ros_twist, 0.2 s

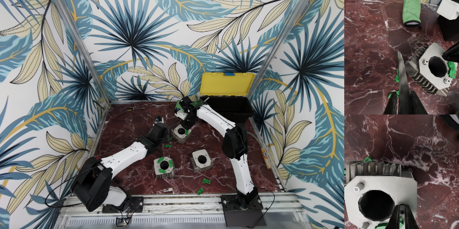R 409 -38 108, 14 14 -98, 69 -72 0, 7. L 342 95 142, 69 -26 -67, -11 -96 27, 17. Camera -102 69 880, 62 -2 -78, -2 -100 1

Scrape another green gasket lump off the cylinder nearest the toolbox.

right_twist: {linear: {x: 0.001, y: 0.001, z: 0.000}, angular: {x: 0.01, y: -0.01, z: 0.03}}
right_gripper: {position: 0.020}
left_twist: {linear: {x: 0.060, y: 0.110, z: 0.027}, angular: {x: -0.04, y: -0.06, z: 0.30}}
left_gripper: {position: 0.000}
